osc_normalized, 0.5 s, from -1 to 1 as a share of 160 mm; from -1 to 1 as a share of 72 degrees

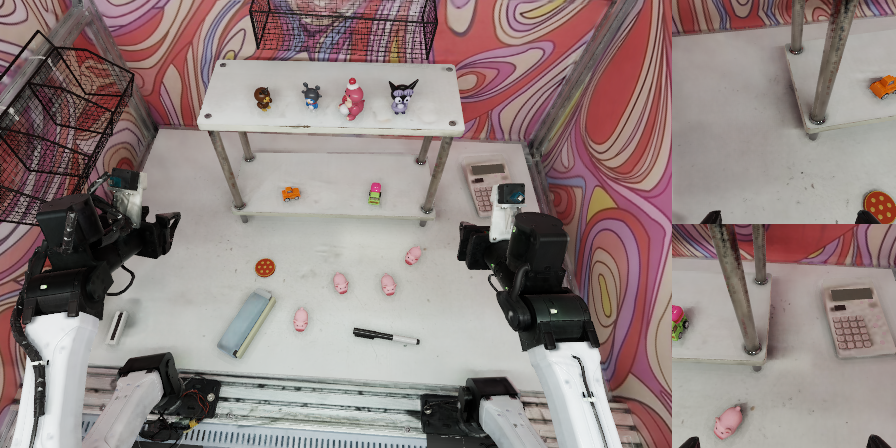R 274 -285 257, 87 5 -50, 6 -100 0, 69. L 262 308 258, 85 -13 -51, -14 -99 1, 57. Camera -122 -44 853, 54 4 -84, 6 -100 0

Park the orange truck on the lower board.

[-0.032, -0.227, 0.051, 0.002, -0.013, -0.053, -0.63, 0.000, 0.000, 0.000, 0.000, 0.000, 0.000, -0.33]
